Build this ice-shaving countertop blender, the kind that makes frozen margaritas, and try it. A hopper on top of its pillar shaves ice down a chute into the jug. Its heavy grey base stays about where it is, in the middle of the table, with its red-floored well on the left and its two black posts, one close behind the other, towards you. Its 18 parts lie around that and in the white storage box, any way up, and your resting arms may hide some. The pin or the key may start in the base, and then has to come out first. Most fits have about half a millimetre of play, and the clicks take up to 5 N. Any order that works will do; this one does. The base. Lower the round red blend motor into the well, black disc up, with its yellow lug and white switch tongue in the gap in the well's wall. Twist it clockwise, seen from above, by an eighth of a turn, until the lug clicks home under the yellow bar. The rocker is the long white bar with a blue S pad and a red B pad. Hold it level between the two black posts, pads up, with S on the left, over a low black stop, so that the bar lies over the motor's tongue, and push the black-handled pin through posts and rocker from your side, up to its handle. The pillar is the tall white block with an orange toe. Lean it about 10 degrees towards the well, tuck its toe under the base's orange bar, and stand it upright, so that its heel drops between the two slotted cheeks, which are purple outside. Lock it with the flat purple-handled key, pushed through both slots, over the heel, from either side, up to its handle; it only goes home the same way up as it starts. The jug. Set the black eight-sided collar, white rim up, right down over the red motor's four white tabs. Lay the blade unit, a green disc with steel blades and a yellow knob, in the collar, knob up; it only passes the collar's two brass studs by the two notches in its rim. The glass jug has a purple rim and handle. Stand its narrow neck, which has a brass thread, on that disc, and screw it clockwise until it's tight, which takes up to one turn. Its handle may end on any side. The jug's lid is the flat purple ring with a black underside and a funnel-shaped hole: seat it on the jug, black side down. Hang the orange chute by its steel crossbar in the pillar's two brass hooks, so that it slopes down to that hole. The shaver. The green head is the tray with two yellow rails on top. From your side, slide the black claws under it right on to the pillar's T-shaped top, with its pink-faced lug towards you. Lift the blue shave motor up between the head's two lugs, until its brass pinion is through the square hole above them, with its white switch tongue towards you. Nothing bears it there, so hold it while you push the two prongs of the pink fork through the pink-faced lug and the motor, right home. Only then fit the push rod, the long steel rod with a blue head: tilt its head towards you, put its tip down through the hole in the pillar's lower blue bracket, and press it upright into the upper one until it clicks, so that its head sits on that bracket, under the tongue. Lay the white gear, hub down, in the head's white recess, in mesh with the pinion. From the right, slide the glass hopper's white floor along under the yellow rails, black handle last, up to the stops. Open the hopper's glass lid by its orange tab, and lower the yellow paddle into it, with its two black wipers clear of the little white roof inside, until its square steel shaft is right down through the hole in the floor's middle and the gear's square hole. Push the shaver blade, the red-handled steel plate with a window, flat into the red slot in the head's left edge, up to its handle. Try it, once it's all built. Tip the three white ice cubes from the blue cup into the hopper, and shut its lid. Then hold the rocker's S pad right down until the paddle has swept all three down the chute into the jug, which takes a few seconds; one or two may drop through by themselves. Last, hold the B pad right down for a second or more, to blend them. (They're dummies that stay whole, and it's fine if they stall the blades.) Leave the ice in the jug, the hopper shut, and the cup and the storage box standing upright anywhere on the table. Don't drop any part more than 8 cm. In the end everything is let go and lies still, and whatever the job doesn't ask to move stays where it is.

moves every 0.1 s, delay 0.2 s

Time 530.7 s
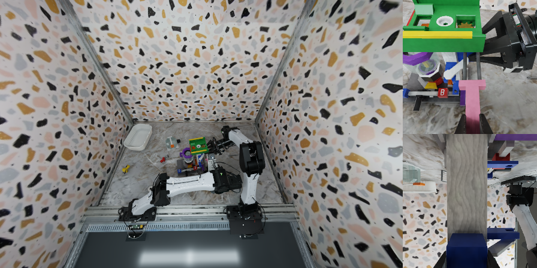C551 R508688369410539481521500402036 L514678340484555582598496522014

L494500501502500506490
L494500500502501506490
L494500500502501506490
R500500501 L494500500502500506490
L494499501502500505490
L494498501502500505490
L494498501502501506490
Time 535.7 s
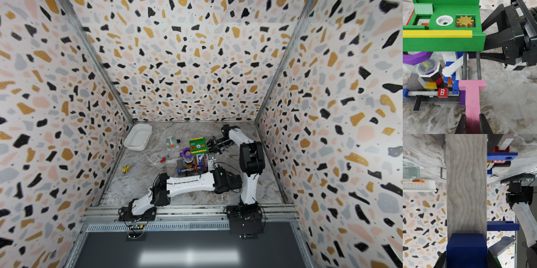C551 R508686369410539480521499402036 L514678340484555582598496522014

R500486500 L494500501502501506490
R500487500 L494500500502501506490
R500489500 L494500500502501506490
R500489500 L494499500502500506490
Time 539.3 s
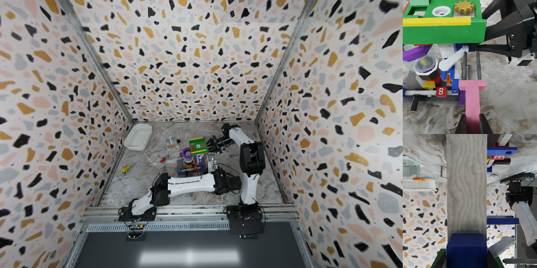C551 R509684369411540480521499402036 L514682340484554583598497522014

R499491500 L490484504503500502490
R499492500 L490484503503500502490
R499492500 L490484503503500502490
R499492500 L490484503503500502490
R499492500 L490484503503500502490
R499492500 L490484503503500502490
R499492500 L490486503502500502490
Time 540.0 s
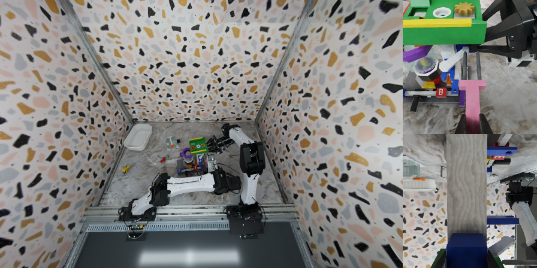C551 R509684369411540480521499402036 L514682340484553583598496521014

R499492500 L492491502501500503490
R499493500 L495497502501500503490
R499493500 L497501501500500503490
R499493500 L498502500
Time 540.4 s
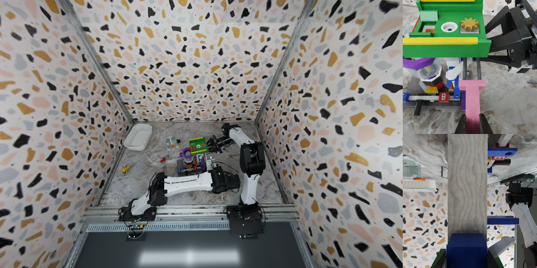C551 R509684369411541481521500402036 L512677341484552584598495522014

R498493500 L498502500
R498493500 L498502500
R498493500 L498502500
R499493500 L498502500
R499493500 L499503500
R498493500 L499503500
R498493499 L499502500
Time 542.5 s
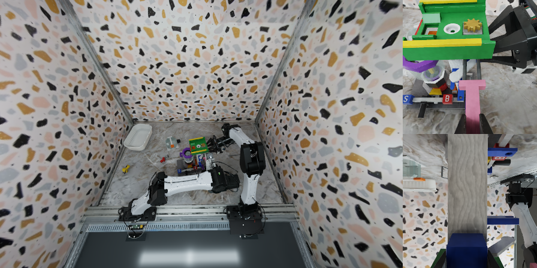C551 R509684369411541481521500402036 L511678341482551584598498522014

R498493500 L501499504
R499493500 L501499504
R498493500 L501498504
R498493500 L501498504
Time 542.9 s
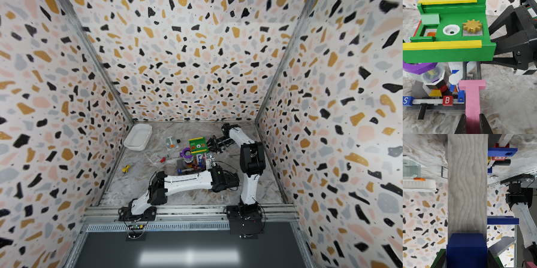C551 R509684370411541481521500402036 L510678342482551584598499522014

R498493499 L500498505
R499493500 L500498506
R499493499 L499498507
R499493499 L499498509
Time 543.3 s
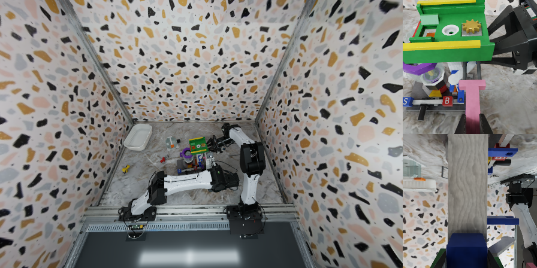C551 R509684370411541481521500402036 L511678343482551584598499521014

R498493499 L499498510
R498493499 L499498512
R498493499 L500500500500500500490
R499493499
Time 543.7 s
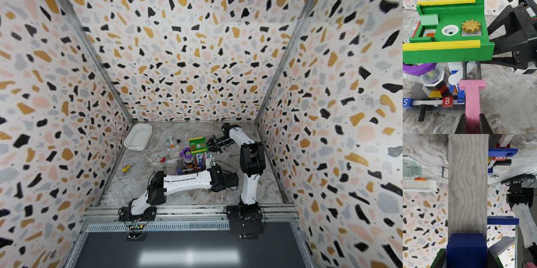C551 R509684370411541481521500402036 L510678343483552584598500520014

R499493499
R499493499
R498493498 L501499500500499498490
R498493498 L502499499500498497490
R498493498 L502498499500498497490
R499493499 L502498499
R499493499 L502501499
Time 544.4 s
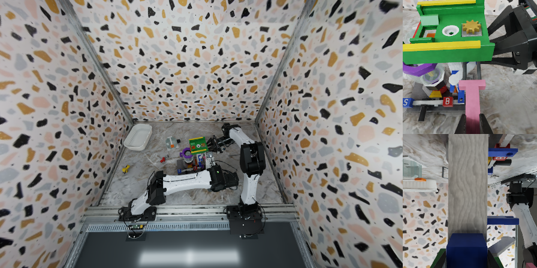C551 R509684370411541481521500402036 L510677343483552584598499520014

R499493499 L501503500
R498493499 L502504500
R498493499 L502504500
R498493499 L502504500
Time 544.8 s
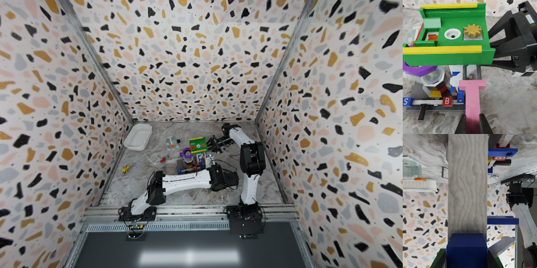C551 R509684370411541481521500402036 L510676343483552584598497521014

R499493499 L502504501
R499493499 L502504501
R499493499 L502504501
R498493499 L502504501
R498493499 L502504501
R498493499 L502504501
R499493499 L502504501
R499493499 L502504501
R499493499 L501505501
R498493499 L501505501
R498493499 L501505500
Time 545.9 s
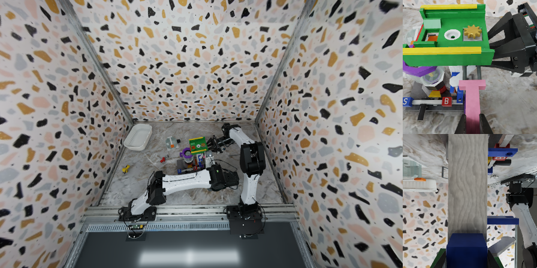C551 R509684370411541481521500402036 L510676343484552584598497521014

R498494499 L501505501
R499493499 L501505501
R499494499 L501505501
R499493499 L501505501
R498494499 L501505501
R498494499 L501505501
R498494499 L501505501
R499494499 L501505500
R499494499 L501505500
R499494499 L501504500
R499494499 L501503500
R499494499 L501503500
R498494499 L501502500
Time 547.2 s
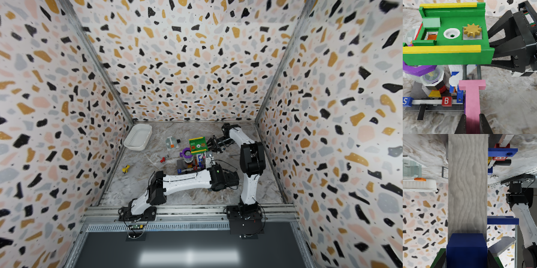C551 R509684370411541481521500402036 L511676343483552584598497521014

R498494499
R498494500
R499494500
R499494500 L500500501
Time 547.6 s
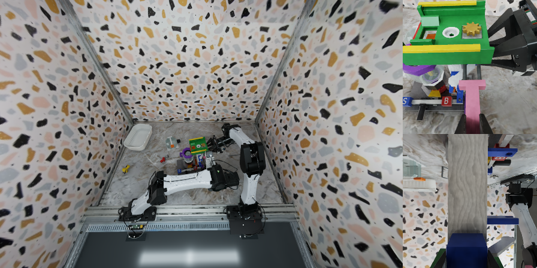C551 R509684370411541481522501402036 L511677343483552584598498522014

R499494500 L499501502501500500490
R498494500 L499501502
R498494500 L499501502
R498494500 L498501502
R499494500 L498501502
R499494500 L498501501
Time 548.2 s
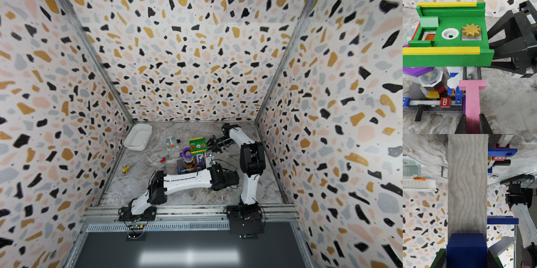C551 R509684369411541481522501402036 L511677344483552584597496522014

R499494500 L498500501
R498494500 L498500501
R498494500 L497500501
R498494500 L497500502
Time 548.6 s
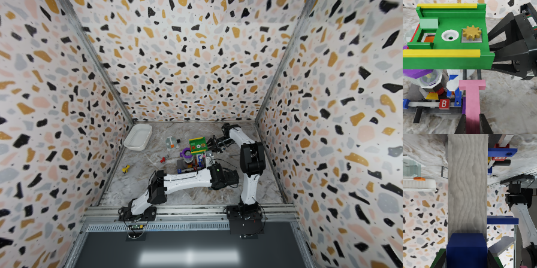C551 R509684369411541481522501402036 L511677345483551584597495523014

R499494500 L497500502
R499494500 L497499502
R499494500 L497499502
R498494500 L497499502
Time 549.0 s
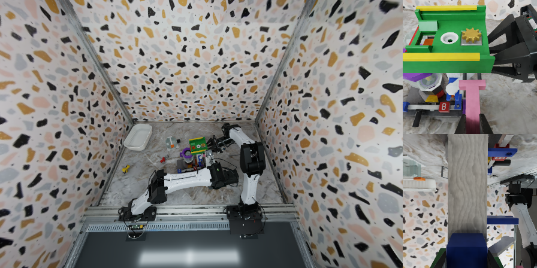C551 R509684369411541481522501402036 L511678346482550585597496523014

R498494500 L497499502
R498494500 L497498502498502500490
R499494500 L497498502497502499490
R499494500 L500500500500500500490
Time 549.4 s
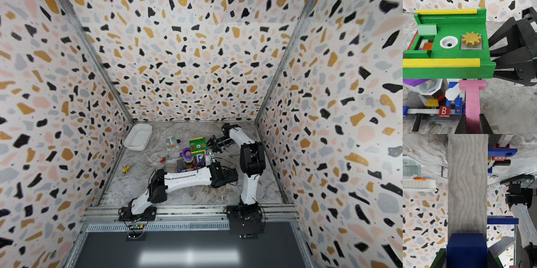C551 R509684369411541481522501402036 L510678348481549585597497523014

R499494500
R498494500
R498494500
R499495500
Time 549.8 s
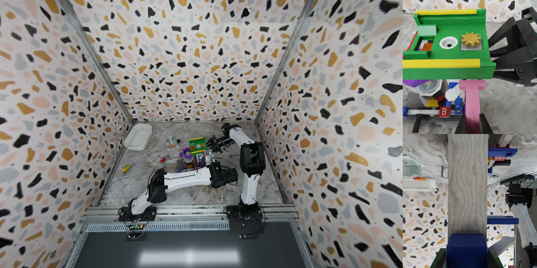C551 R509684369411541481522501402036 L510678348481548585597497523014

R499497500
R499499500
R498502500
R498504500
R498505500
R498506500
R498506500
R499506500
R499506500
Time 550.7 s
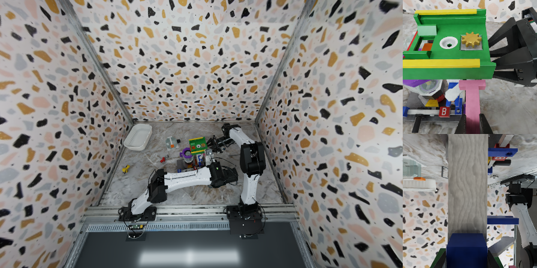C551 R509684369411541481521501402036 L510678348481548585597497523014

R499506500
R498506500
R498506500
R499506500
R499506501
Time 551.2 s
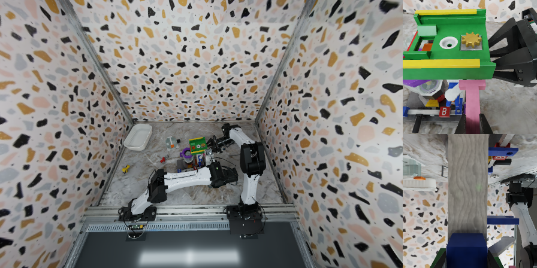C551 R509684369411540481521501402036 L510678348481548585597498523014

R499506501
R499506500
R499506500 L498499500498501500490
R499506500 L497498501497502499490
R499506500 L497498502497502499490
R500506500 L497498502497502499490
R500505500 L498497501497502498490
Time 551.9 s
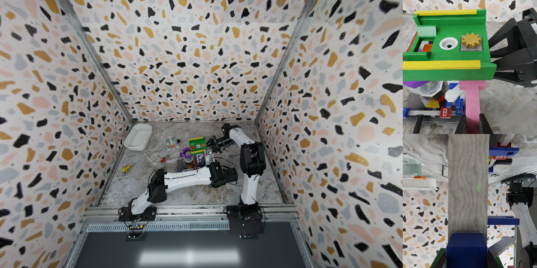C551 R509684369410540481521501402036 L510678349481548585597498523014

R500505500 L498497501497502498490
R500505500 L498497501497502498490
R500505500 L498497501497501498490
R500505500 L498498501497501497490
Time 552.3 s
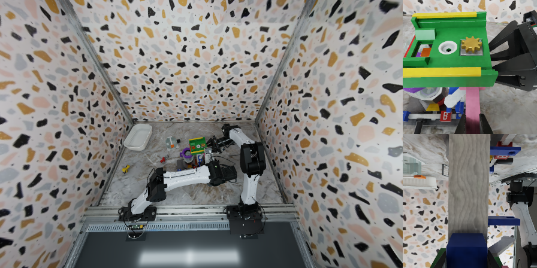C551 R508684370410539481521502402036 L509678350481548585598499522014

R500505500 L498497501497501497490
R501505500 L498497502497501497490
R501504500 L498497502497502497490
R501504500 L498497501497502497490
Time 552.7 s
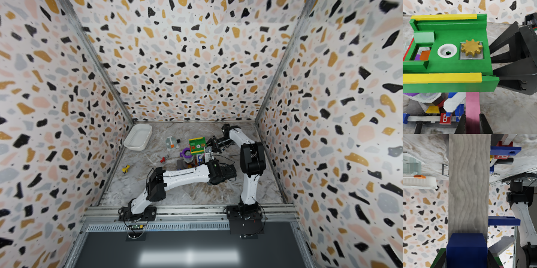C551 R508684370410539481521502402036 L509678352481549585597499522014

R501504500 L498497501498502498490
R501504500 L499498500498501498490
R501504500 L499498500498501498490
R501504500 L499498500497501498490
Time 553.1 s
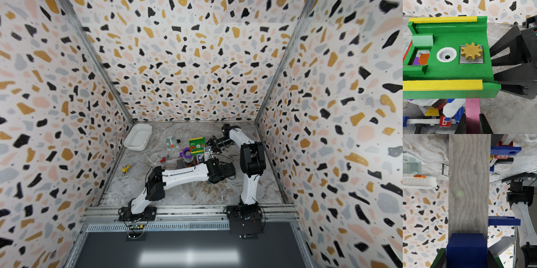C551 R508684370410539481521502402036 L509678353481549585598499522014

R501504500 L499497500497501498490
R501504500 L499497501498501497490
R500504500 L499497501498501497490
R500504500 L498498501498501497490
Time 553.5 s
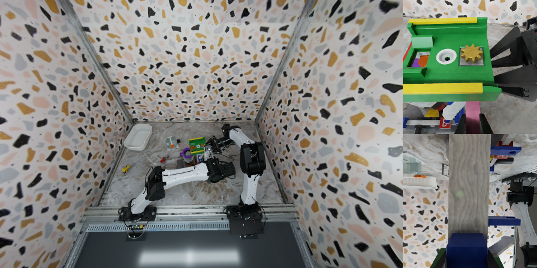C551 R508684370410539481521502402036 L508678354481549585598500522014

R500504500 L498498502498501497490
R500504500 L498498503498501498490
R500504500 L498498504498501497490
R500504500 L500500500500500500490
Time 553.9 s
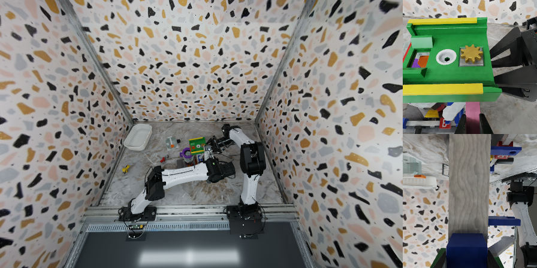C551 R508684370410539482521502402036 L508678354481549585598499522014

R500504499
R500504499
R500504500
R500504500
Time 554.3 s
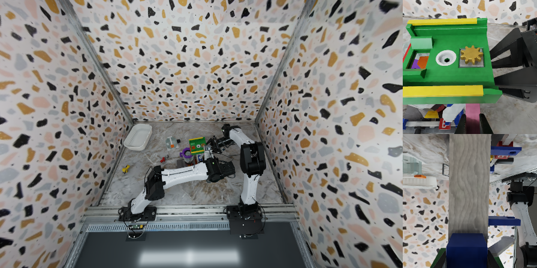C551 R508684370410539482521502402036 L508678354482549585598499522014

R500507500
R500510500 L501500499
R500509500
R501511500
R501513500
R501513500 L501500499501500499526
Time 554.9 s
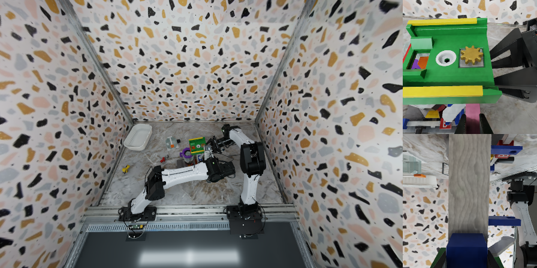C551 R508684370409537482521502402036 L508678354481549585598500522014

R501513500499499497490 L501500499501500499526
R502512500499499496490 L501500499501500499520
R502512501500499496490
R502512501500499496490
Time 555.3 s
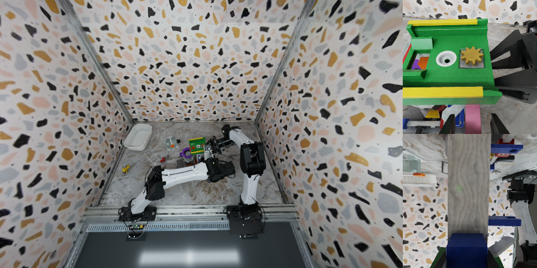C551 R508684369409536482521502402036 L508678354481549585598500522037

R502512501499500496490
R502512501499500496490
R502512501499500496490
R502512501499500496490
R502513501499500496490
R502513501499500496490
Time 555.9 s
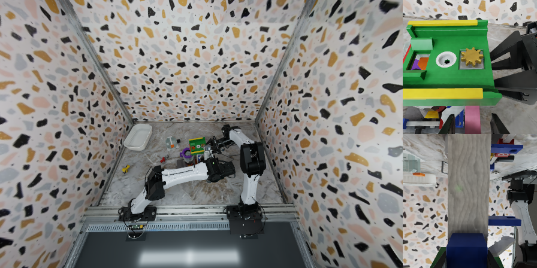C551 R508684369409536481521502402036 L508678354481549585598499522037

R502512501499500496490
R502512501499500496490
R502512501499500496490
R502512501499500496490
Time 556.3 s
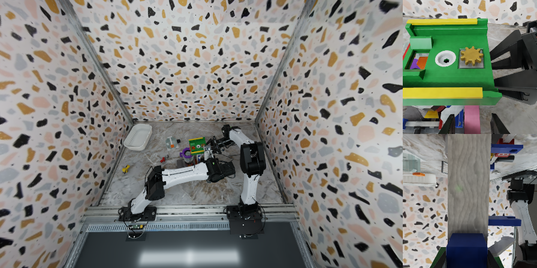C551 R508684369409536481521502402036 L508678354481549585598499522037

R502512501499500496490
R502512501499499496490
R502511501499499496490
R502511501499500496490
R502511500499499496490
R502511500499499496490
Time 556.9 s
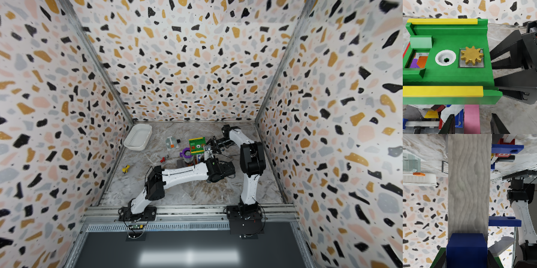C551 R508684369408536482521502402036 L508678354481549585598499522037

R502511500500499496490
R502511500500499496490
R502511500499499496490
R502511500499499496490
R502511500499499496490
R502511500500499496490
R502511500500499496490
R502510500500499496490
R501510500500499496490
R501510500500499496490
R502511500499500496490
R501510500499500496490
R501511500499499496490
R502511500500499496490
R501508500499499497490
R501506500
R501506500499499498514
R500506500499499497511
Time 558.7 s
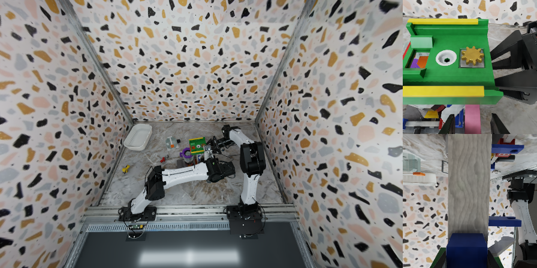C551 R508684369408535481521502402036 L508678354481549585598499522037

R500506500499499497510
R501505500500500497500
R501505500500500497500
R501505500500499497500
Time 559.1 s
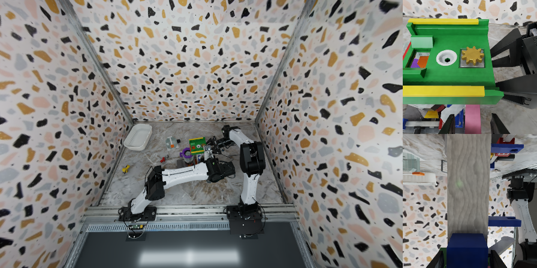C551 R508685369408534481521502402047 L508678354481549585598499522037

R501505500500499497500
R501505500500500497500
R501505500500500497500
R501506500500500497500
R501506500500500497500
R501506500500500497500
R501506500500500497500
R501506500500499497500
R501506500500500496500
R501506500500500497500
R501506500500500497500
R501506500500499497500
R501506500500499497500
R501506500500499497500
R501506500500499497500
R501506500500500496500
R501506500500500496500
R501506500500500496500
R501506500500499497500
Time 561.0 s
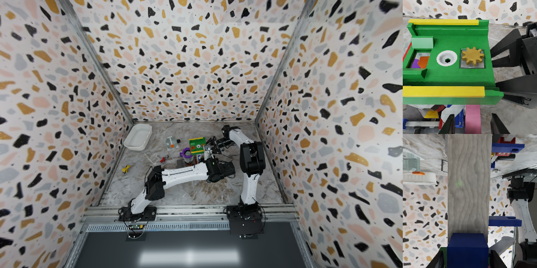C551 R508684369408534481521502402047 L508678354481549585598499522037

R501506499500499497500
R501506499500499497500
R501506499500499497500
R501506499500499497500
R501506499500499497500
R501506500500499497500
R509502501 L502495491
R516499503 L504490483
R525494505500500498500 L505483473498500500505
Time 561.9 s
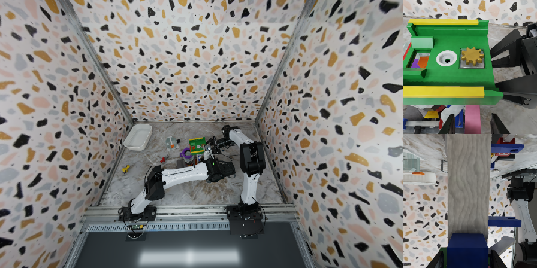C551 R508685369408534481521502402047 L508678354481549585598499522037

R532490506500500499500 L506482467497500500505
R538499505501499493500 L490489475489500502507
R540509503502498487500 L475499485480500504505
R541520501503497481493 L466503492475501504507
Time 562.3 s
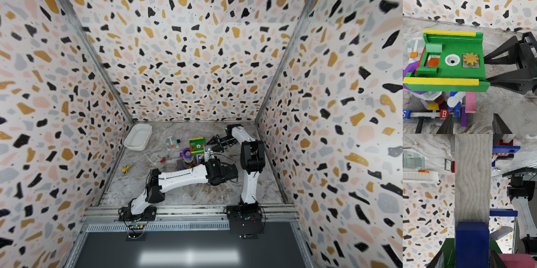C551 R514683372407533482520503402047 L510668347485549586598493520041

R541527502504497477493 L463492494474502499505
R533525502503497479500 L472491493479503498500
R535526504503497478500 L477494489479506497505
R539527507504498477500 L480499486478508497505
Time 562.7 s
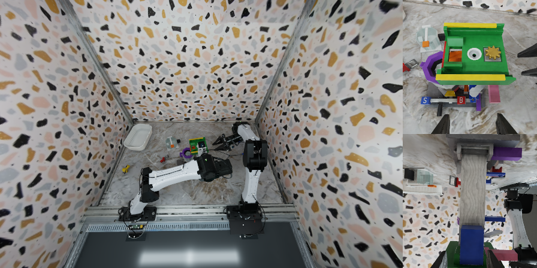C551 R525686374413546483520503402040 L500664344485564575598497522048

R537525508504499479500 L484503488480508498500
R542525509504500478492 L484497487480508495506
R544525511504500476492 L484495484480510494505
R541522511504500478500 L486497484482510495500
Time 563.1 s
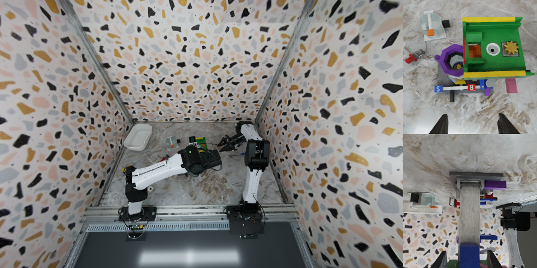C551 R534692375422561484522502402038 L492660342491576564598496518052

R544522511504501477500 L486495482483511494505
R548522511503502476500 L487495480483513493505
R545520511503502477500 L489497482484512493500
R548518512503503476493 L488495481484513492500
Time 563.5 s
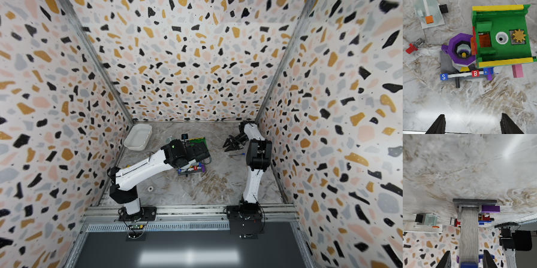C551 R545698378434574486522502403033 L485656338501585553599492511057

R551517511503504475493 L489494480485515491500
R548515511503504477500 L491496481486515492500
R552514511502505476500 L490497483488517492500
R554512511503505475500 L490499484489519492500
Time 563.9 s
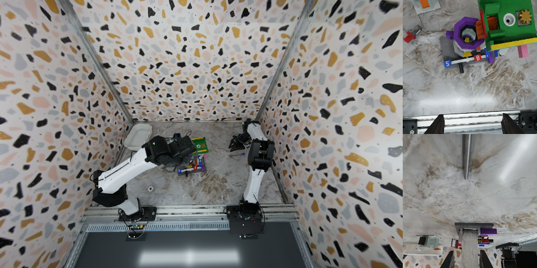C551 R556703380449585490521500402026 L477652333512590541599486503058

R551511511502505477500 L492501487490519493500
R547517509502505478500 L490506495492522494500
R543524508502505479500 L487513503494526497500
R531529506501504483500 L484522511495528500500
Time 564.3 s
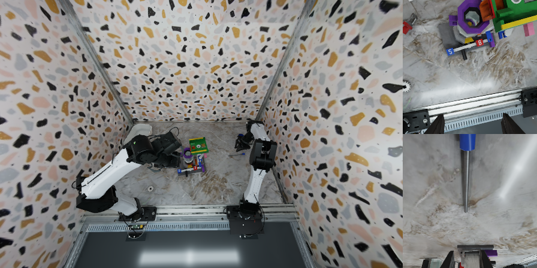C551 R567706382463593493517499401026 L468651329521593530598481492058

R520531502500503488500 L487524515498529501500
R513526503500503491500 L495521515499526500500
R511517503501503493500 L494521515500526499500
R512510504501503493500 L491522517501525499500
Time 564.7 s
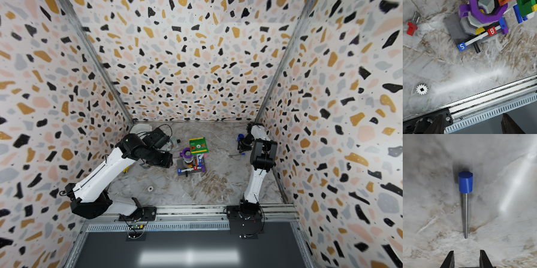C551 R573713383473596494515498401026 L457658332520596520596485475058

R511506503501502494500 L489522517501524499500
R511505501500502494500 L488523516501525498500
R510504500500502494500 L487524515501525496500
R510504499499502495500 L485525514501524496500
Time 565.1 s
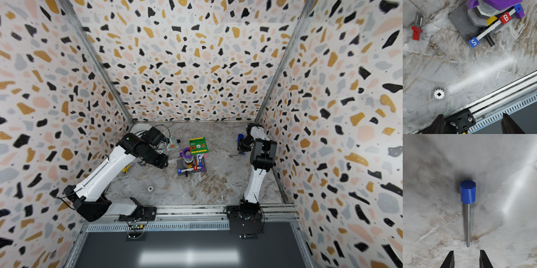C551 R574715383474597496514499401026 L450666336518597514590489459058

R510504499499502495500 L485525511502525495500
R510504499499502495500 L485525510503526494500
R510504499499502495500 L485524508503525493500
R509504499499502495500 L485525507504525492500
